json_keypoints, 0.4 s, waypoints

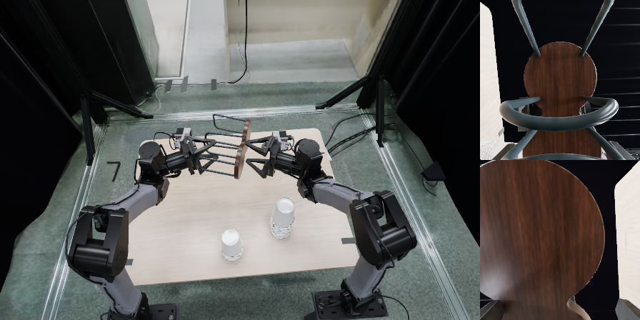R 417 -45 249, 43 90 -3, -4 -1 -100, 91. L 423 71 268, 30 -95 2, -1 1 100, 72. Camera -86 9 954, 56 -2 -83, -7 -100 -2
{"right": {"points": [364.8, -152.7, 252.3, 419.0, -44.0, 304.4, 414.7, -45.2, 193.7]}, "left": {"points": [386.9, 185.3, 266.2, 422.2, 71.3, 314.0, 423.5, 70.2, 222.3]}}

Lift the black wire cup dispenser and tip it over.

{"right": {"points": [358.3, -163.5, 261.4, 410.7, -55.6, 317.4, 411.4, -55.9, 205.5]}, "left": {"points": [390.0, 187.6, 258.8, 428.3, 73.8, 284.0, 427.7, 73.7, 233.3]}}
